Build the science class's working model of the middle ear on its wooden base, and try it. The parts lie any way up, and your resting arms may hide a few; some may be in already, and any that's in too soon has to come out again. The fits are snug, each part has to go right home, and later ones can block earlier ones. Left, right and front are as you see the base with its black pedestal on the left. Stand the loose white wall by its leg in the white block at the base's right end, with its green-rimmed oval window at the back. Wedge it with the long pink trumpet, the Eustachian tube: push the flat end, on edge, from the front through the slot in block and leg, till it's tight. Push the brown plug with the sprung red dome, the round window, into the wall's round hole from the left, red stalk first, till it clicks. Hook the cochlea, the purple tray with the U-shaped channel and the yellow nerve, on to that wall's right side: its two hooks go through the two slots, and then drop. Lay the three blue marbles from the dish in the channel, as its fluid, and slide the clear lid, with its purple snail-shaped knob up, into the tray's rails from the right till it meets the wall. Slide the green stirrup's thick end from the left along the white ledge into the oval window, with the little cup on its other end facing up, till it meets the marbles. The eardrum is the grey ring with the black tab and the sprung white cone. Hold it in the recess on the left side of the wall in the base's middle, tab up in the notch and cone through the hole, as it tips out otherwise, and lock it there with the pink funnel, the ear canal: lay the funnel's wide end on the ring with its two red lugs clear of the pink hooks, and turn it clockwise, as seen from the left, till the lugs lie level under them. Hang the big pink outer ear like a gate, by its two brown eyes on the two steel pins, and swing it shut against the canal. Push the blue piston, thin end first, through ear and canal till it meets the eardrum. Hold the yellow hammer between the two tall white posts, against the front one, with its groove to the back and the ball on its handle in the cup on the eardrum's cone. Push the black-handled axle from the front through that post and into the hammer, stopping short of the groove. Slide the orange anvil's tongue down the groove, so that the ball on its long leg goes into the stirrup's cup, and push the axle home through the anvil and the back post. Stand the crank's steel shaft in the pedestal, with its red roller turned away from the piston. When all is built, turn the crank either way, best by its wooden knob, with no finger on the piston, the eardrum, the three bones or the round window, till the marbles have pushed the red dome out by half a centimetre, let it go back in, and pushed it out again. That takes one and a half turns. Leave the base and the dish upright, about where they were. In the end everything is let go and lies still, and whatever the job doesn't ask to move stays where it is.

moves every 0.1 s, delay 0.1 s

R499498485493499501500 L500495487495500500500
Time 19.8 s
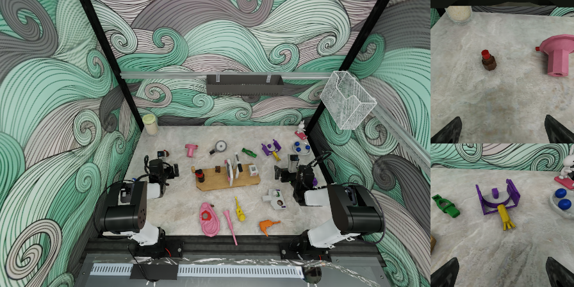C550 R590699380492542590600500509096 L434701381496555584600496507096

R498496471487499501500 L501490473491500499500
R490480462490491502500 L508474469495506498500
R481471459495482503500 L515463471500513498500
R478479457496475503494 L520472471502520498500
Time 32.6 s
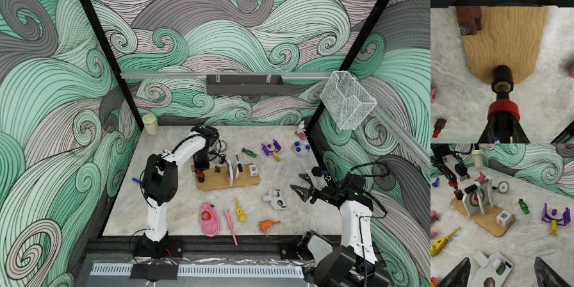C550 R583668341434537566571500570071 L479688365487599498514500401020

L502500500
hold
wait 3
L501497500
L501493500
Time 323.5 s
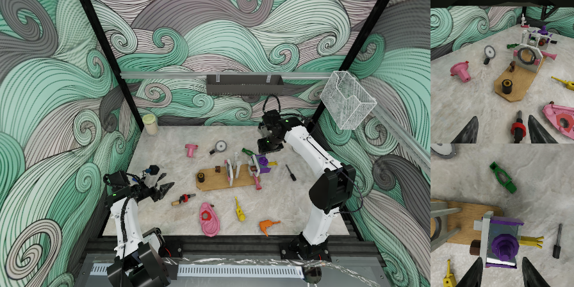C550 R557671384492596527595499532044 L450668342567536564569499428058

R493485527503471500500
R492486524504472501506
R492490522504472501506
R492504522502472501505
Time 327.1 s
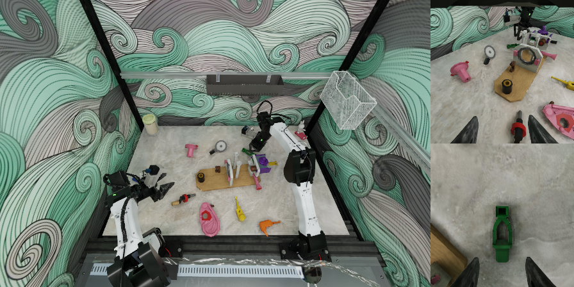C550 R553701410475595515554501584051 L450668342567536564569499428058

hold
R500498500
R500498500
R500498500
R500497501
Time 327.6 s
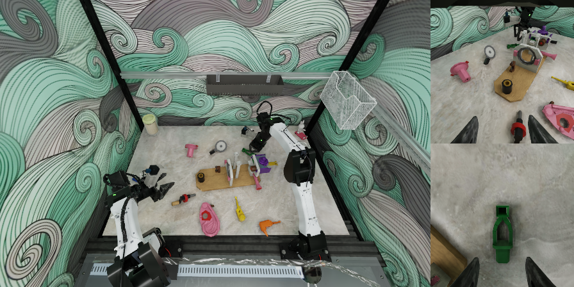C550 R553702410475596515554501584051 L450668342567536564569499428058

R500497501
R495505504502500500500
R491512508504500500500
R492512507503500500500
R493515506
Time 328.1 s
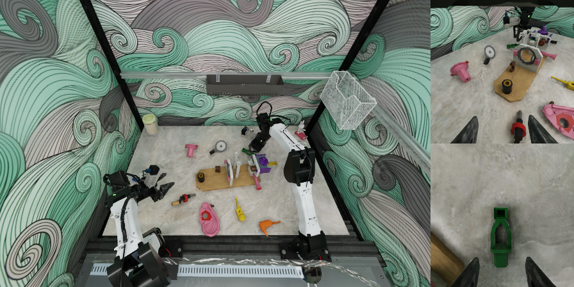C550 R553705411474595516554500584051 L450668342567536564569499428058

R492515505
R492519502
R493515501
R494512503
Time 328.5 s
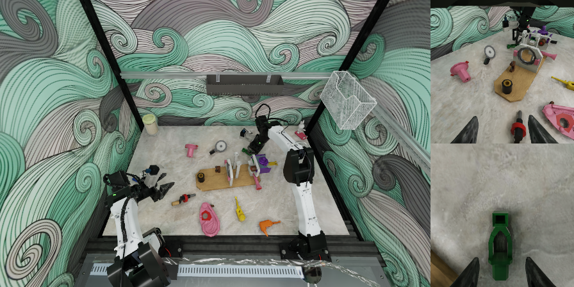C550 R551708412474595517554499584051 L450668342567536564569499428058

R495512504
R496515502500501498500
R495518500
R495520499498501498500
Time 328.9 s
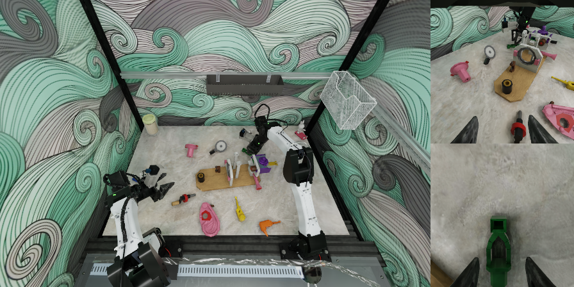C550 R551709413473594519554498584051 L450668342567536564569499428058

R495521500498501498500
R497519500498501498500
R498516499498501498500
R499513499498501498500
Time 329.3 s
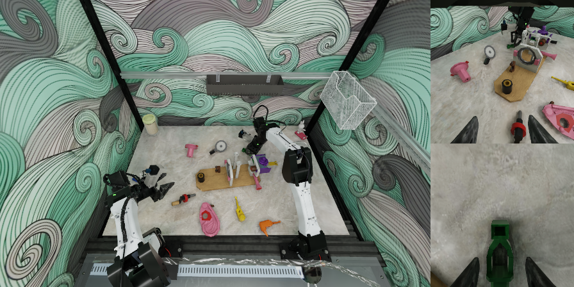C550 R550711413474595519554498584051 L450668342567536564569499428058

R499512498498501498500
R499512498498501498500
R499512498498501498500
R499511498
R499508498
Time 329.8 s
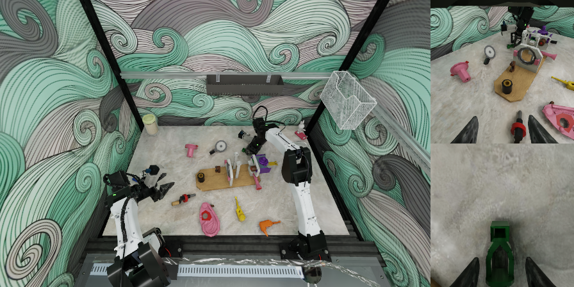C550 R549713413475595518554498584051 L450668342567536564569499428058

R500504499
hold
hold
hold
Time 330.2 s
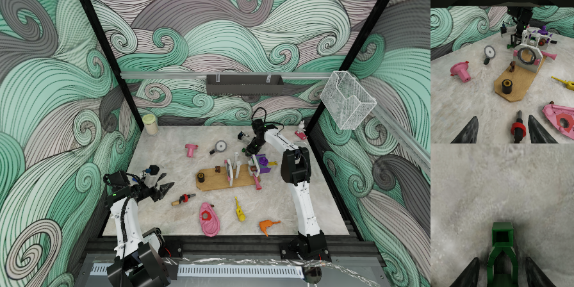C550 R549714413476595518554498584051 L450668342567536564569499428058

R500499500500500500460
R500499500500500500460
R500499500500500500468
R500499500500500500471
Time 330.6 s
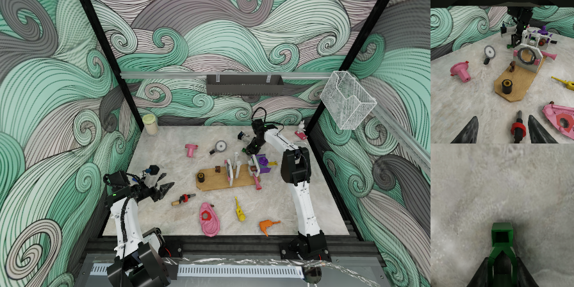C550 R549714413476595518554498584029 L450668342567536564569499428058

R500499500500500500471
R500499500500500500471
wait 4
R500490499
R501481498
R500472499
R499464502
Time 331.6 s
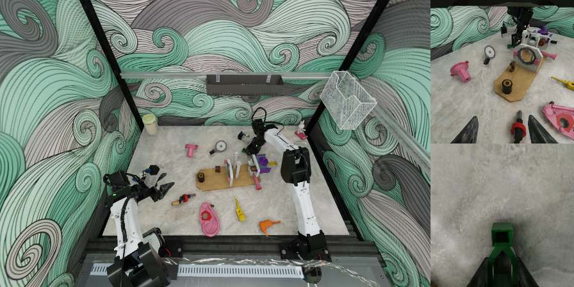C550 R550712412476596516554499584029 L450668342567536564569499428058

R500456498
R503455489
R505449479500499499490
R505432476503497500490
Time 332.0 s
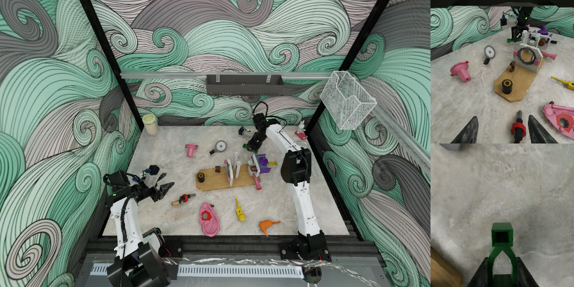C550 R550704411477596515554500584029 L450668342567536564569499428058

R503412476508495501490
R501422483509495502490
R500422481511493501490
R500428474510489500490
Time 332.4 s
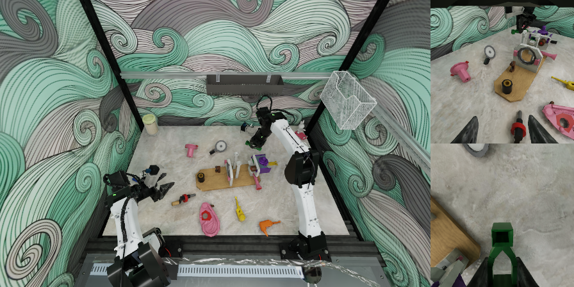C550 R551686406476595520552496585029 L450668342567536564569499428058

R500426466510486499490
R498421461513481498490
R498436470512485499490
R498438468513482499490
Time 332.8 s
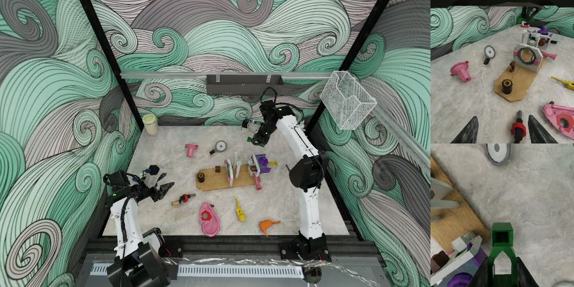C550 R550669398474594523540489591029 L450668342567536564569499428058

R497451464511480497490
R495458458510476495490
R490468459510475495490
R486474466512474495490
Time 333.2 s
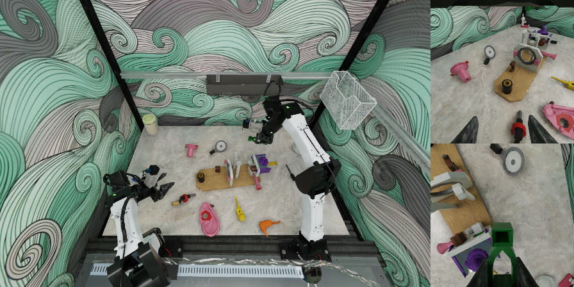C550 R548659388473593524521481596029 L450668342567536564569499428058

R482492476512475496490
R476505487513477497490
R476516494511481498490
R477519500510486499490
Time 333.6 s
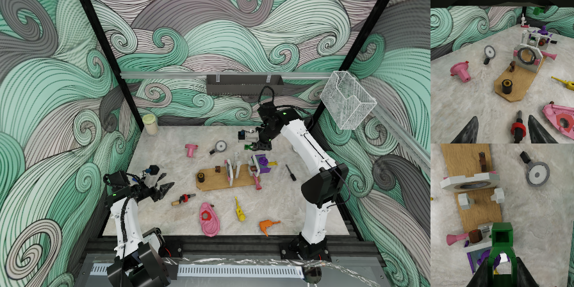C550 R541665379473594519497479598029 L450668342567536564569499428058

R483509504509491501490
R488505503508493501490
R489505501507494501490
R491508499505495501490
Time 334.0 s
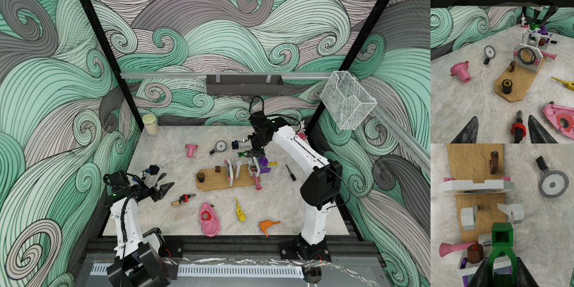C550 R537674378473595518490479597029 L450668342567536564569499428058

R492506497504496501490
R493501501505498502490
R493501502505498502490
R494503503503498501490
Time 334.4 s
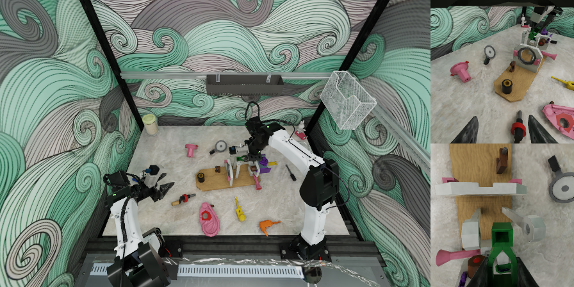C550 R535680377474595516487480597029 L450668342567536564569499428058

R495505503501499501490
R499512502495499500490
R502519501490500499490
R502516500490500499490
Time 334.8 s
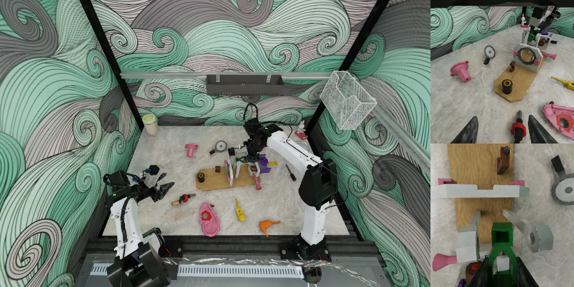C550 R534685377476596513486484598029 L450668342567536564569499428058

R501511500490499500490
R501504501491499501490
R500502502492499502490
R500503501492499502490
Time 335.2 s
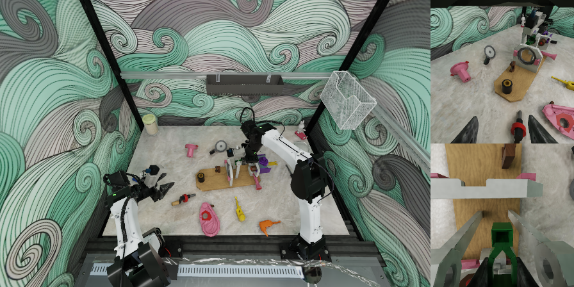C550 R534690379477597505487492599029 L450668342567536564569499428058

R500503499493499502490
R499501501494498502490
R498499502495498503490
R501499501496498503490
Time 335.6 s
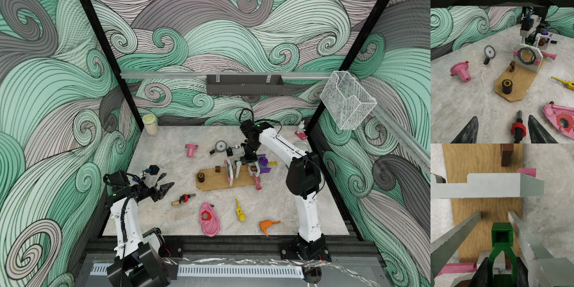C550 R534692381478597500487497599029 L450668342567536564569499428058

R504499498497499502490
R504498496498499502490
R502497496498499502490
R501497496498499502490
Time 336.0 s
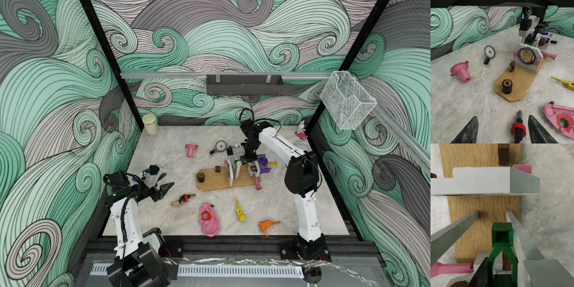C550 R535693381477597499487498599029 L450668342567536564569499428058

R501497496498499502490
R501497496498499502490
R501497496
R501497496
R501498497
R500498498
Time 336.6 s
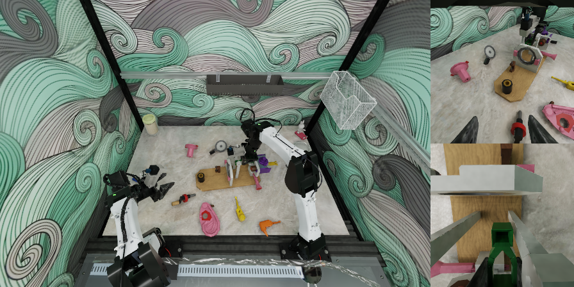C550 R535693380476597497486500599029 L450668342567536564569499428058

R500498499
R500498499
R500498499
R500498500
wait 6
R501498499
R501497499500500501490
R503498499
R505498500
R507498500
R508499500
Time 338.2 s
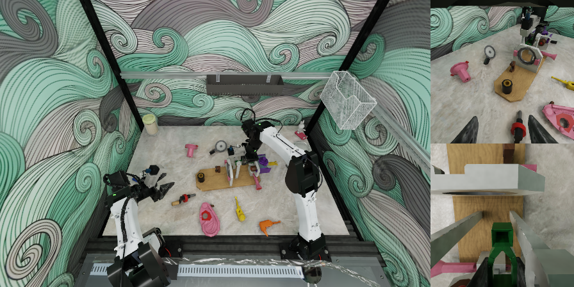C550 R535693380475597496486501599029 L450668342567536564569499428058

R506499500
R504499500
R502499501
R502499501
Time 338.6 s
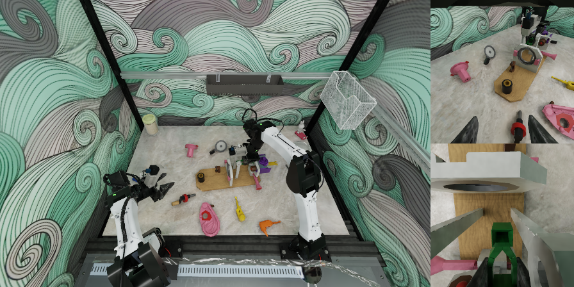C550 R536693380475597495486501599029 L450668342567536564569499428058

R502499501
R502499501
R502499501
R502499501
R502499501
hold
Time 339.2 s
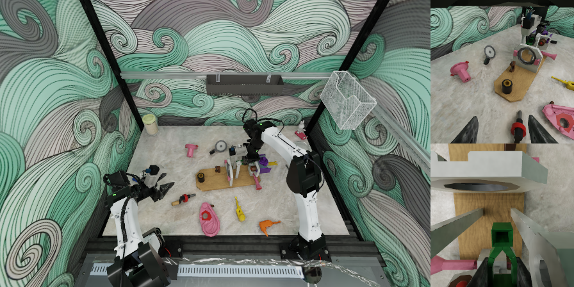C550 R537692380475597496485501599029 L450668342567536564569499428058

hold
hold
hold
hold
